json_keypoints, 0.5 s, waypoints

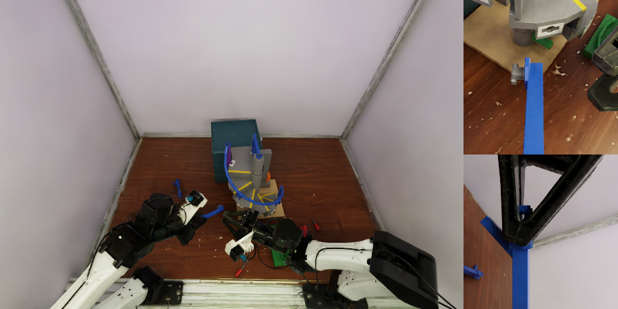R 178 56 213, 38 92 2, 31 -14 94, 24. L 175 135 214, 47 -65 -60, -76 -64 9, 14. Camera -110 35 874, 64 1 -77, 2 -100 0
{"right": {"points": [131.9, -54.9, 210.9, 171.0, 59.2, 191.9, 184.6, 52.8, 233.7]}, "left": {"points": [118.0, 212.7, 285.6, 161.8, 124.5, 215.1, 187.5, 146.0, 212.2]}}

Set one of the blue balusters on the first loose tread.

{"right": {"points": [126.0, -66.2, 204.8, 163.8, 47.6, 182.1, 178.1, 42.5, 223.8]}, "left": {"points": [118.0, 212.7, 285.8, 167.1, 128.8, 214.7, 182.3, 141.6, 213.0]}}
